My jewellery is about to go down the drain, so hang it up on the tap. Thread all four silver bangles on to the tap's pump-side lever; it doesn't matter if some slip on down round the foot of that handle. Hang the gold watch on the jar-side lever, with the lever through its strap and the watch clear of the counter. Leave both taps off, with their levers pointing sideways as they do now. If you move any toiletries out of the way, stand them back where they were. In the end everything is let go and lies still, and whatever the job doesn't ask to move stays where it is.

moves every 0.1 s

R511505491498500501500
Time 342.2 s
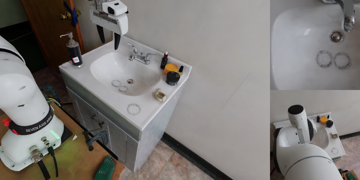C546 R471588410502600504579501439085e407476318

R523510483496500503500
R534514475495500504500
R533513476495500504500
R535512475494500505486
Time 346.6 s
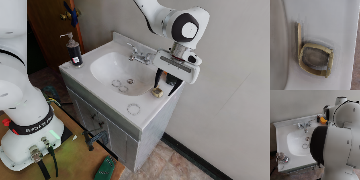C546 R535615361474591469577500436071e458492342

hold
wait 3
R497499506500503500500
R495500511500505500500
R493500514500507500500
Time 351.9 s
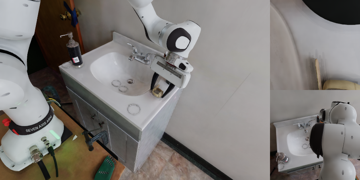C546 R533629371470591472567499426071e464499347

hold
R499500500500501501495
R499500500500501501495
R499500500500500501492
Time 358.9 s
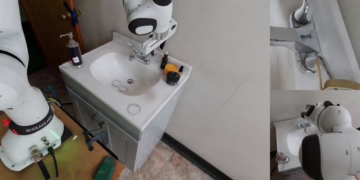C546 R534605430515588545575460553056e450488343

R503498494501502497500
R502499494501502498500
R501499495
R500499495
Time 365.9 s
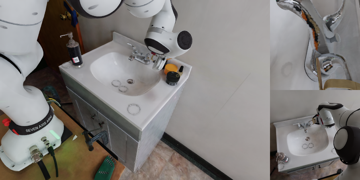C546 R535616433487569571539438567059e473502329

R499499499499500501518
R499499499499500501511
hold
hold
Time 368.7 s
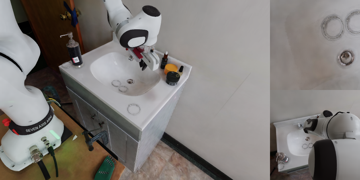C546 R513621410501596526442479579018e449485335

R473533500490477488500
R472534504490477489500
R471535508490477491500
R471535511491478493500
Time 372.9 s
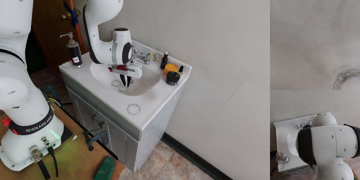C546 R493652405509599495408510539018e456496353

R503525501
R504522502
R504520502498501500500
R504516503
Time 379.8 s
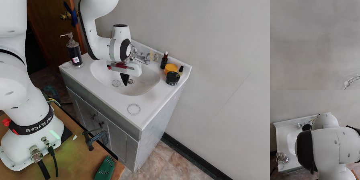C546 R492646403509599492409511540002e451491350

R490438528493508487498
R485426537492510484499
R483423543491510483499
R483426545492511483498
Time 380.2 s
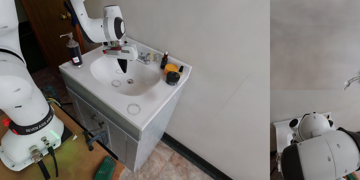C546 R489629415522596485415526545002e441486350

R487433548493511483499
R490439550493512484499
R496445554493511484499
R501449558493511483499
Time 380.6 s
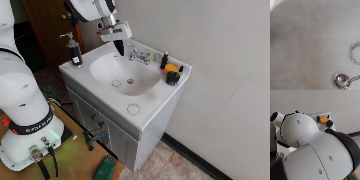C546 R485610430534591476424542550002e434485352

R506456563494511482499
R509461568494511482499
R512473564495510483499
R513481560495510484499
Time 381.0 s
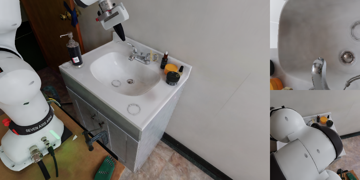C546 R486597448547583469436556553002e435491362

R513489551496509486499
R517501543496509486499
R519509536496508486499
R517511527497507488499
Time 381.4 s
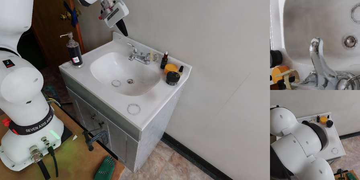C546 R490597459554576464446564554002e437500374

R514514516498505491499
R511513507499504494499
R509510501499503495499
R508506498500503495499
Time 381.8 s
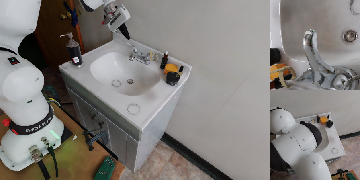C546 R493604461555574461449567554002e439506379

R506503499500502496499
R505502499501502496499
R506501499501501496499
R506502498501501496499
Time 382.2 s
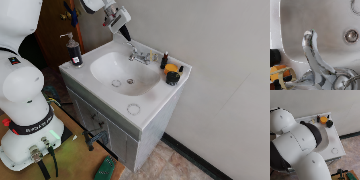C546 R495605460556573460451568554002e439507380

R507503498501501497499
R505503498501501497499
R504501499502501497499
R503500500502500497499
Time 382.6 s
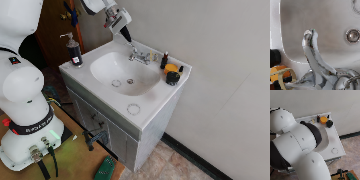C546 R496607460556572459451568554002e440508380

R502498501502500497514
R502498500502500497513
R502498500502501498509
R501498499
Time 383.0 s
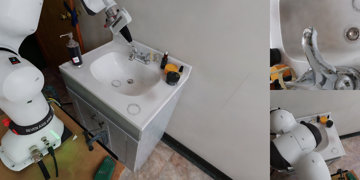C546 R496607460556572460452568555014e440508380

R500498499
R500498499
R500498498
R500498498
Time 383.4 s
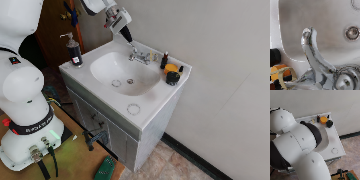C546 R496607460557572460453568556014e440508380

R500498498
R500498498
R500498498
R500498499
hold
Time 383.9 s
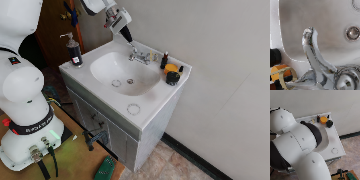C546 R496606460557572460453568556014e440507380

hold
hold
hold
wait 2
R497485499501499502500
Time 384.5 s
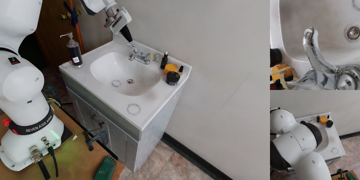C546 R496606460557572460453568556014e440506379

R496469497502499504500
R490473487507497510508
R484484476511495516508
R482504466512494518505
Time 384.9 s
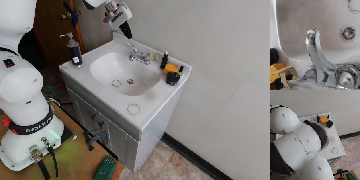C546 R495600460553578466449561560021e439501374

R482519458511493518500
R481529456510493516500
R479535458509493515500
R479535462509493514500
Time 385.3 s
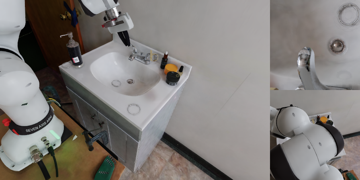C546 R491609448540589480436543564022e440492361

R479534465509494514500
R484523474507495510500
R486523476507495510500
R487524477508494510500
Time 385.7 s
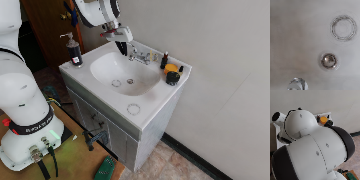C546 R487619439531594490430530564022e440489356

R487529475509493511500
R490522480507495509500
R492525479507495509500
R494526481508494510500
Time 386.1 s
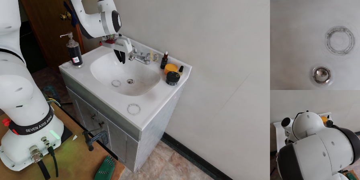C546 R484628432522597499425518563022e442488353

R494530480509493510500
R497526483507494509500
R500527488506495508500
R501526495506495508500
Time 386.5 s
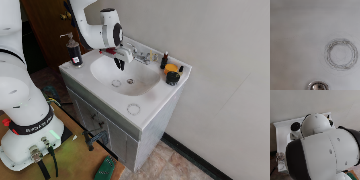C546 R483635424514599507421507561022e446489351

R502526500505495508500
R503524501504495507500
R503522503504495506500
R502519506503496505500
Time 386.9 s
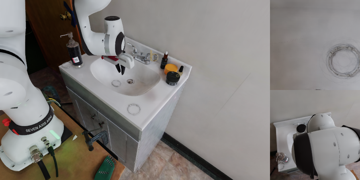C546 R483641422509599512420500559022e451491351

R501516506503496505500
R501515507503496504500
R501514507503496504500
R502514506502497504500
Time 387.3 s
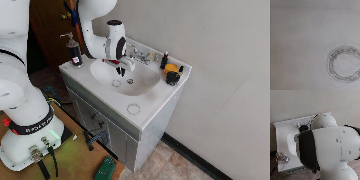C546 R483644421506599514419496558022e454493351

R501512506502497504500
R502509508501497503500
R502507509501498502500
R502506510
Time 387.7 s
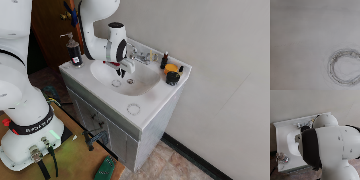C546 R483645420504599515418495558022e456494350

R502505510
R502505510
R502505509
R503504507
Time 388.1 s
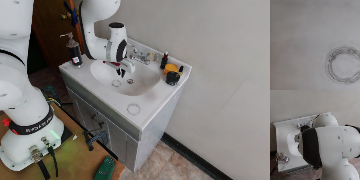C546 R483646422503599516418494557022e457495351

R503503504
R502502502
hold
hold
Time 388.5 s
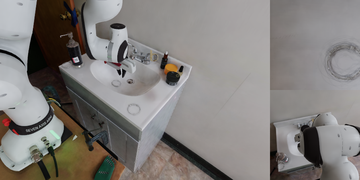C546 R484647423503599516418493556022e459496351

R500498498
R500498497
R500498497
R500498497
R499498497
